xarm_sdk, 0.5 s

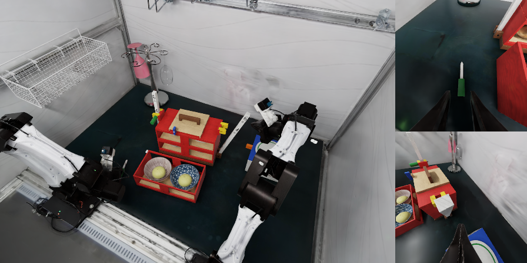R 480 -236 230, 36 81 -46, 93 -37 6, 0. L 151 216 56, 71 27 -65, 36 -93 1, 36. Camera -134 -299 817, 61 30 -73, 44 -90 0
right.set_servo_cartesian([479.5, -236.3, 230.2, 172.3, -62.2, 75.0])
right.set_gripper_position(0)
left.set_servo_cartesian([151.2, 216.2, 56.5, 178.9, -49.6, 22.2])
left.set_gripper_position(330)

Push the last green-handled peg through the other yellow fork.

right.set_servo_cartesian([473.4, -234.7, 234.0, 178.3, -64.9, 70.4])
left.set_gripper_position(332)
